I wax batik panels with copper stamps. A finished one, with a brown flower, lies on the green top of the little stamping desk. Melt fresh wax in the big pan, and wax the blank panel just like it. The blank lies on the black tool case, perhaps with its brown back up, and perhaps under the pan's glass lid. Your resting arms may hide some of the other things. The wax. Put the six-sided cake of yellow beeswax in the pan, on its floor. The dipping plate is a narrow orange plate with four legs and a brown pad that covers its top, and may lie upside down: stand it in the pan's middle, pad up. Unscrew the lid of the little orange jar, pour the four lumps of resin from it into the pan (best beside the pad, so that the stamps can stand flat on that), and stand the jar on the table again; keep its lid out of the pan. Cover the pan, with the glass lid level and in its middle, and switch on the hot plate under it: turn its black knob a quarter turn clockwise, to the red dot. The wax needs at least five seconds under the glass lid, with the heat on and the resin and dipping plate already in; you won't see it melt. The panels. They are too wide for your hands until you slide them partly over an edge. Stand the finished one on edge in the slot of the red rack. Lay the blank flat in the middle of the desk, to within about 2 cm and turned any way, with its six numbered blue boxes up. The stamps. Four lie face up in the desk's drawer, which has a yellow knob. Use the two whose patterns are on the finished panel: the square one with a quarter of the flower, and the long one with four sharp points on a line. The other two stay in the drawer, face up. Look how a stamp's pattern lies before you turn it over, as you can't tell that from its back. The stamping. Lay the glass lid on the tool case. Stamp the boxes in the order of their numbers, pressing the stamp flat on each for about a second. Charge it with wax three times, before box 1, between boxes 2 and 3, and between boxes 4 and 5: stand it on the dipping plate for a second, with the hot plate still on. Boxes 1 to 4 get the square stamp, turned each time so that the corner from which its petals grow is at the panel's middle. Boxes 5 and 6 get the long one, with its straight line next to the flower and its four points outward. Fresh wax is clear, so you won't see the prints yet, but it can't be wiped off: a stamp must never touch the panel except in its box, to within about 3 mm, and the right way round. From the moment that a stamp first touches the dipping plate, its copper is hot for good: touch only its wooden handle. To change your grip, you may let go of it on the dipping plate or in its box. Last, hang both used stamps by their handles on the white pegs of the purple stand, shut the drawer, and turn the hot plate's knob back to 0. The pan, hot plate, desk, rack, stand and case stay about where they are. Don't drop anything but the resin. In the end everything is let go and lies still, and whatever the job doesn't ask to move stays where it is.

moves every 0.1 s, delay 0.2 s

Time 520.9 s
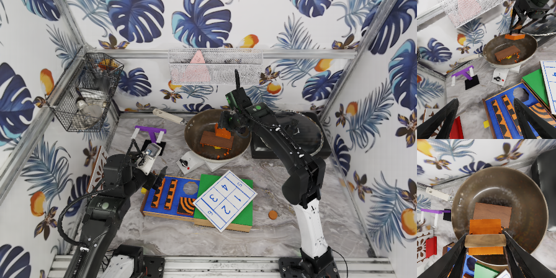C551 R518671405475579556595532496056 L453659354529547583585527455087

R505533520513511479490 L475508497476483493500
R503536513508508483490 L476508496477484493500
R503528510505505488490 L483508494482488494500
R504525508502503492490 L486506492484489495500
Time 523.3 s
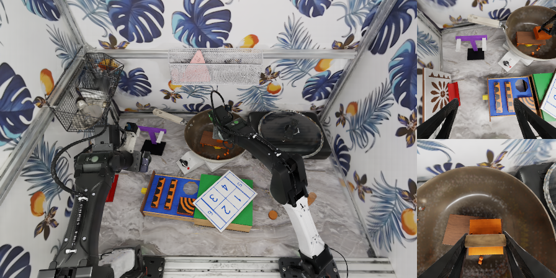C551 R519691412506575566599502488056 L438662359512578561598500481087

R500497500
R500497500
R500498499
R500498499
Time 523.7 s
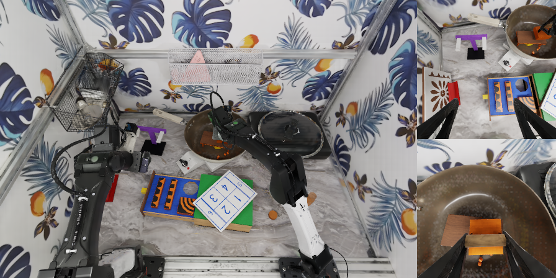C551 R519692412507575566599502488056 L437662359512579561598500481087

R500498499
R500498499
R500498499
R500498499
R500497500
R500497500
R500500500
R500502500499500500490
R500505500
R500506500499500499490
R500509500
R500511500498500499490
R500513500
R499514501497500499490
R499514501
R499513501
R499510501
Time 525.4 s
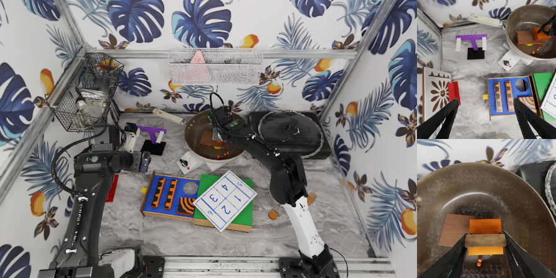C551 R519693411507575565599501488056 L437662359512579561598500481087

R499506501
R499505501
R499505501
R499505500
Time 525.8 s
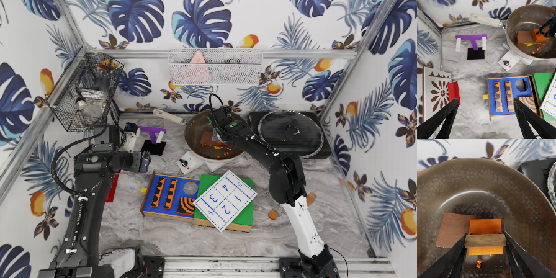C551 R519694411507576565599500488056 L437662359512579561598500481087

R500504500
hold
hold
hold
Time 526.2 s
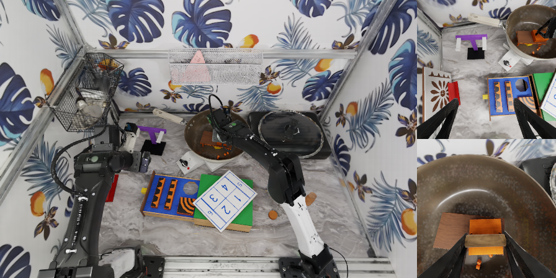C551 R519696412508576564599499488056 L437662359512579561598500481087

hold
hold
hold
hold
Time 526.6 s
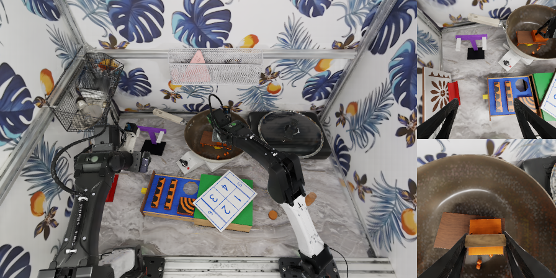C551 R519696412508577564599500488056 L437662359512579561598500481087

hold
R501502499499500499490
R501505498
R501505498
R501505498
R501505498
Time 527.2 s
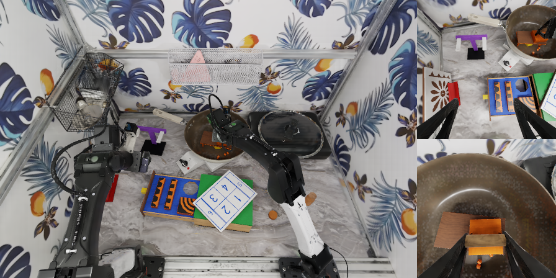C551 R518696411507577564599500489056 L437662359512578561598500481087

R501505498
R501505498
R501505498
R501505498
R502505498
R501501500500500499490
R501497501501500500490
R500489501502500501490
R500480502504500502490
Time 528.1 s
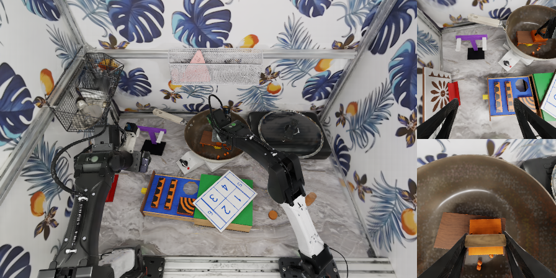C551 R518696412508576564599500488056 L437662359512578561598500481087

R500467502506499504490
R499453501508498506490
R496442500510491506490
R493431500512484506490
R493431498513478505490
R493435496513474504490
R496445493511472502490
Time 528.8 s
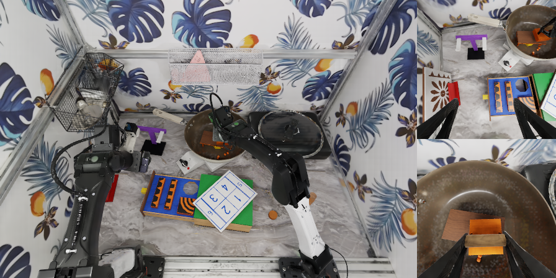C551 R517690410501575566600502497056 L437662359512578561598500481087

R497451491510471502490
R497455487510471501490
R496456483511470501490
R495456480511470502490
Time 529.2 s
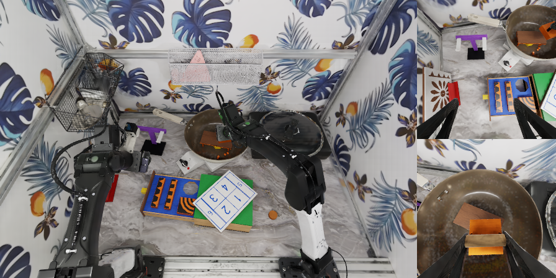C551 R518683406485574566598501522056 L437662359512578561598500481087

R496456478511469502490
R497458476511469503490
R498461472511469502490
R498464469510469502490
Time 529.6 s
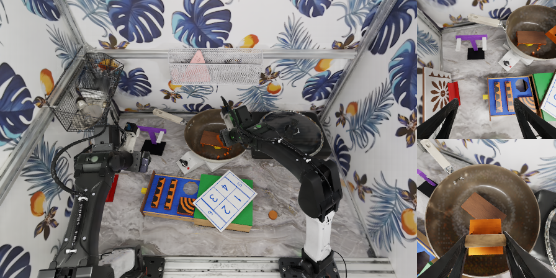C551 R519680398469574560588498547056 L437662359512578561598500481087

R497466467510469502490
R498468465510469502490
R499471462509469502490
R500474460508469502490
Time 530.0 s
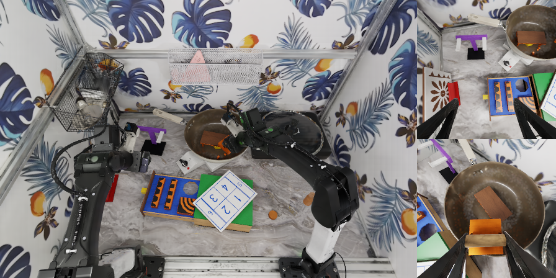C551 R521677388455573551572496569056 L437662359512578561598500481087

R501476458507469501490
R502479456507468501490
R503481454506468501490
R503483453506468501490
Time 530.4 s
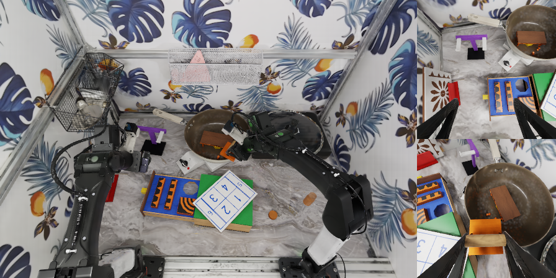C551 R522676377444573540551492585056 L437662359512578561598500481087

R503484452505469502490
R503486451505469502490
R504487451505469502490
R505488451504469502490
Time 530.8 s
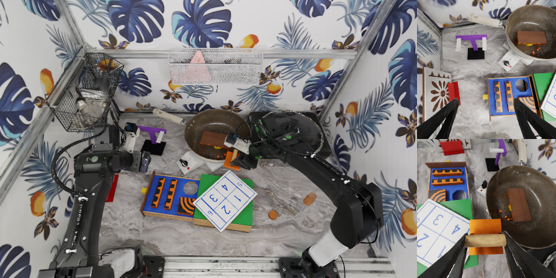C551 R524676365437574525526489596056 L437662359512578561598500481087

R505488452504469502490
R506489452503469502490
R506490452503469502490
R506491453502469502490
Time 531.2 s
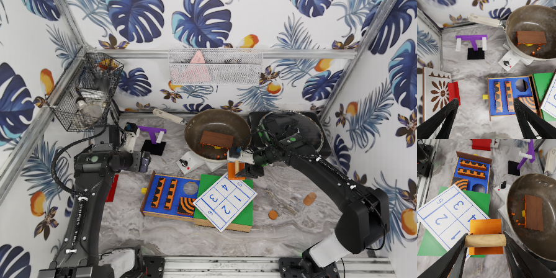C551 R525677354435575510499486599056 L437662359512578561598500481087

R506491455502469502490
R505491457502469502490
R505491461501470502490
R503491466501470502490
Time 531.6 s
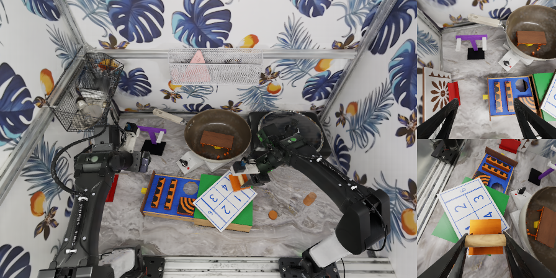C551 R528679343437578494472485595056 L437662359512578561598500481087

R501492470500469502490
R499494476498471501490
R499496481497474501490
R498498486495482501490
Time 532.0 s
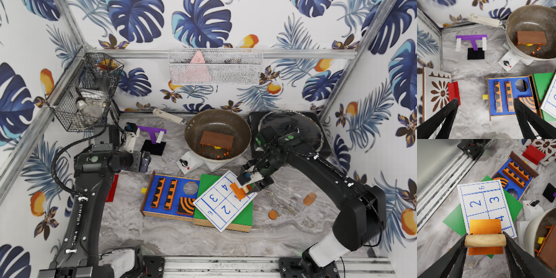C551 R530680337443580480447483583056 L437662359512578561598500481087

R498499489494489501490
R498498491494494501490
R497496493494496501490
R496494494494497501490
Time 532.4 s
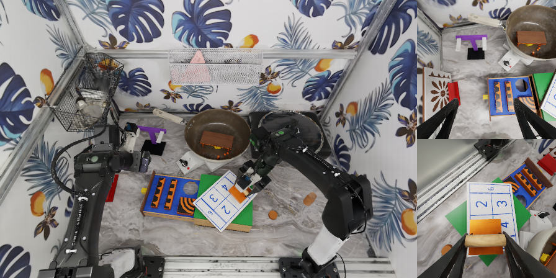C551 R529683336448580470434485573056 L437662359512578561598500481087

R496495494494498500490
R497496492493498500490
R498495491493498500490
R498493491494499501490
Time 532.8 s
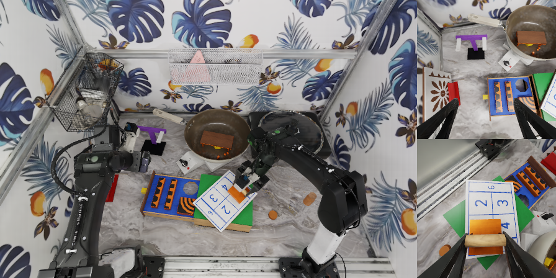C551 R528685337450580467432487572056 L437662359512578561598500481087

R498490491495499501490
R499489491495499501490
R499489491495499501490
R499489491495499501490
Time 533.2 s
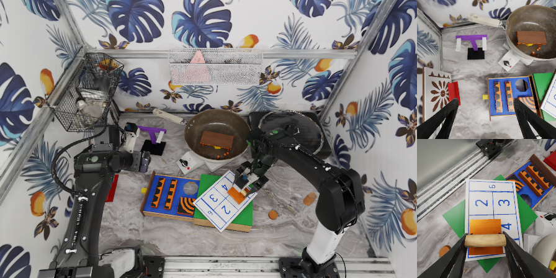C551 R528686337450580466432488572056 L437662359512578561598500481087

R499490491496499501490
R499494492496499501490
R499496494496500502490
R498497497
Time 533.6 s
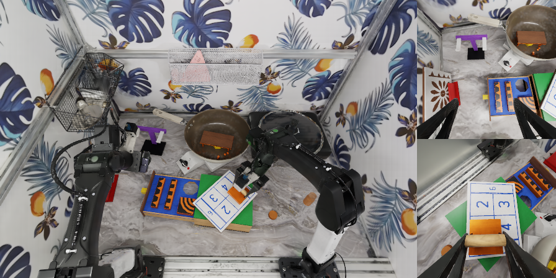C551 R528685336451579464431490572056 L437662359512578561598500481087

R498498499
hold
hold
hold
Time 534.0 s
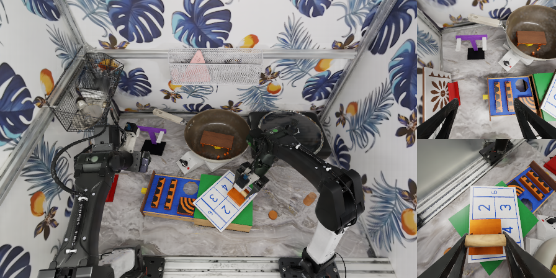C551 R528684335450578462431491572056 L437662359512578561598500481087

hold
R500504501500500499490
R500507501499500498490
R500507501
R500508501498500498490
R500509501498499498490
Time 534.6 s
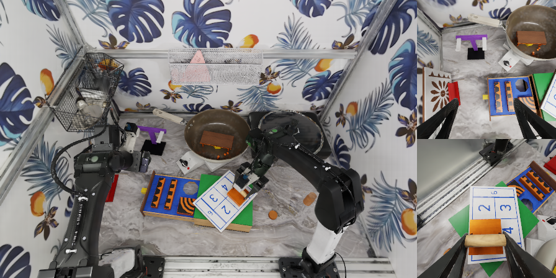C551 R528684335450577461431492572056 L437662359512578561598500481087

R500508501
R500508501498499498490
R499507500498499498490
R500506500
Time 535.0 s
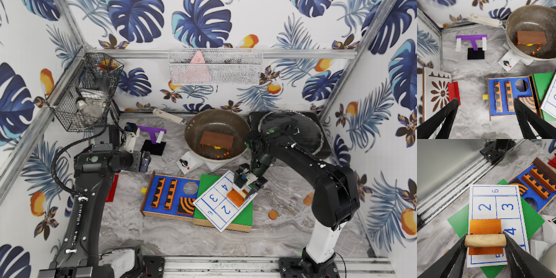C551 R528687335451577459431495572056 L437662359512578561598500481087

R500505499
R501502498
R501501498
R501501498
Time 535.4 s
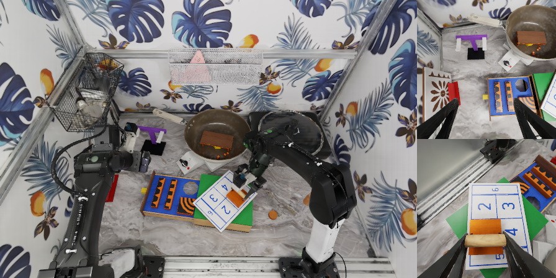C551 R527689335452577457431497572056 L437662359512578561598500481087

R501501498
R501501498
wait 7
R501503499499500498490
R501506499
R501505500
R501505500
R501504501
R501504501
R501504501
R500503502
R500503502
R500503502
R500502502
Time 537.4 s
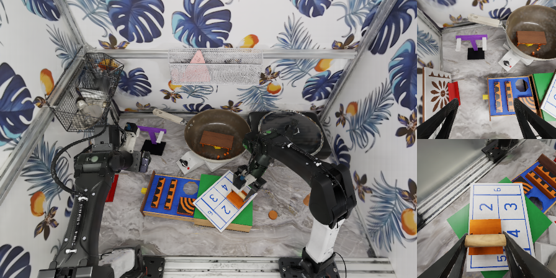C551 R527689334453577456430498572056 L437662359512578561598500481087

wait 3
R499498502
R499496502502501501490
R499495502
R499495502
R500495502
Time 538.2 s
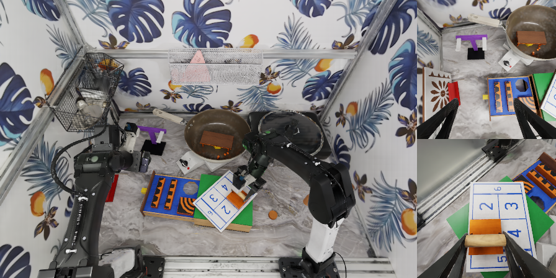C551 R527690335454577456430499572056 L437662359512578561598500481087

R500495501
R500495501
R500495501
R500495501
R500495501
R500496501
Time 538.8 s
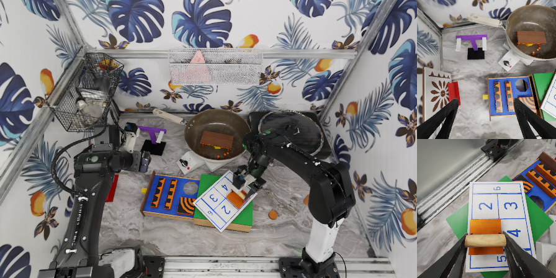C551 R527690335453577456430499572056 L437662359512578561598500481087

R500496501
R500497501
R499498501
hold
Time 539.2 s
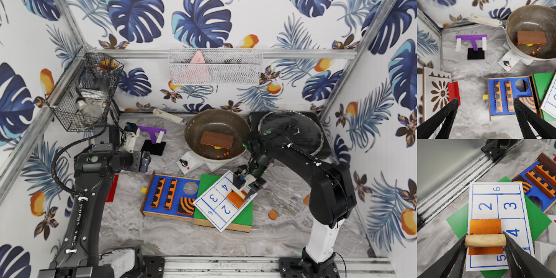C551 R527689335453577457431498572056 L437662359512578561598500481087

hold
hold
hold
hold
hold
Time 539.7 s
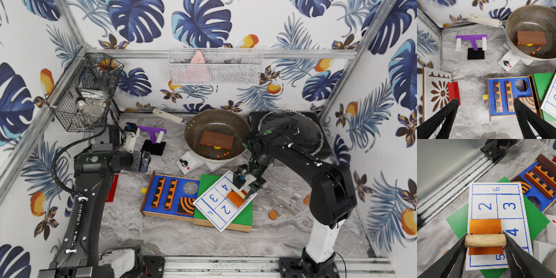C551 R527689335453577458431497572056 L437662359512578561598500481087

hold
R500503500499500499490
R500505500
R500507500497500499490
R500509500497500498490
R500509500497500498490
R500508500497500498490
R500508500497500498490
R500508500497500498490
R501508499497500499490
R501505499
R501502499
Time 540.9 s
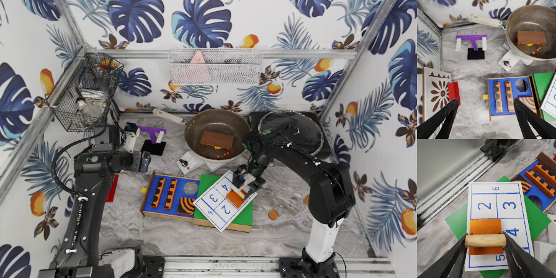C551 R527690335453577457431499572056 L437662359512578561598500481087

R500501498
R500501498
R500501498
R501501499
hold
hold
R500501498
R500501498
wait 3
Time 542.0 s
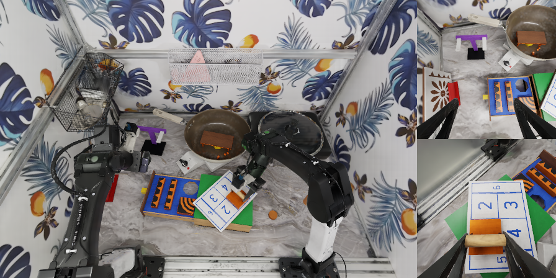C551 R527691335454577456431500572056 L437662359512578561598500481087

hold
R501502501501500499490
R502504502502499498490
R503506503502499497490
R504509504502499496490
R504509504502499496490
R504509503501499497490
R504509503501499497490
R503509503501499496490
R503509503501499496490
R503509503501500496490
R504508503501500496490
R504508503501500496490
R500501500499500500490
R497494497497501502490
R496485496500501505490
R496477496502501506490
R496465495507501509490
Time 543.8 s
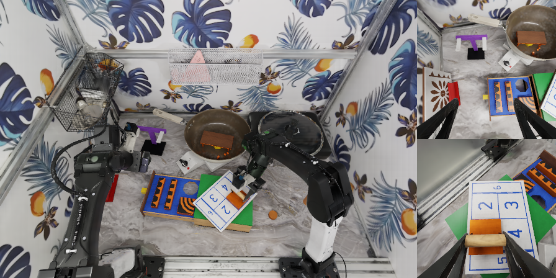C551 R527691335453576455431500572056 L437662359512578561598500481087

R497453494511502511490
R495446495513508513490
R493444497513514514490
R492455498507520513490
R490465500502524512490
R488472500499526512490
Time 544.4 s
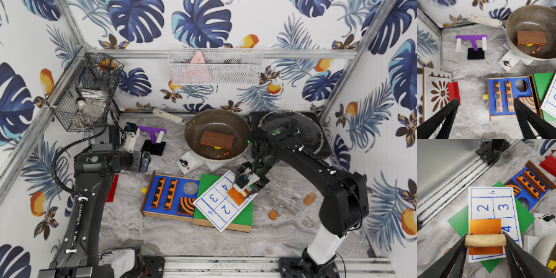C551 R528682334447578468436488576056 L437662359512578561598500481087

R487474501498528512490
R485472501499529513490
R484470502500529514490
R483470501500529514490
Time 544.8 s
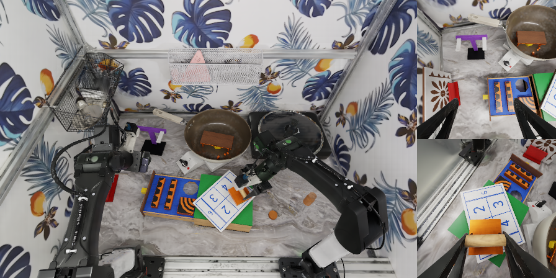C551 R528681334440577481457489590056 L437662359512578561598500481087

R483471501501529513490
R484472502501529513490
R484472503502529513490
R484472504502530513490
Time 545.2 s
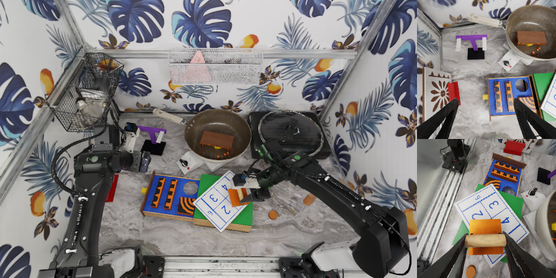C551 R526680331434575495484492598056 L437662359512578561598500481087

R484472505502530513490
R485472505502531514490
R486471506503531514490
R487471506503531515490
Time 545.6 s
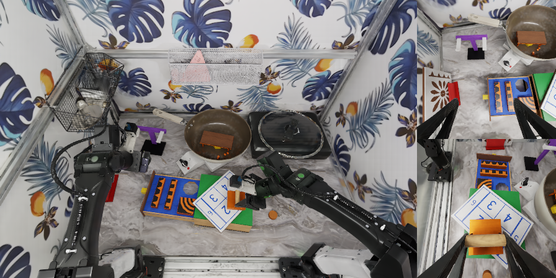C551 R523681328434574511511495599056 L437662359512578561598500481087

R487469507504531515490
R488469508504531516490
R489469508504532516490
R490469508503532517490
